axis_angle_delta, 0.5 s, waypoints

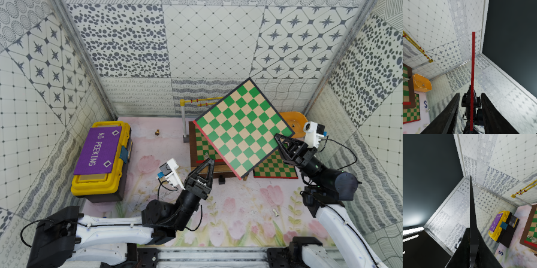R 253 -178 427, 51 76 41, 57 6 -82, 6. L 189 22 392, 74 -50 45, -56 -8 82, 35. Camera -99 49 879, 63 -1 -78, 0 -100 1

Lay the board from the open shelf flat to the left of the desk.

right position: 0.0 0.0 0.0; rotation: 0.97 0.00 -0.22 0.2; gripper: 0.0
left position: 0.3 -1.1 0.9; rotation: -0.02 -0.37 -0.93 2.2; gripper: 3.6
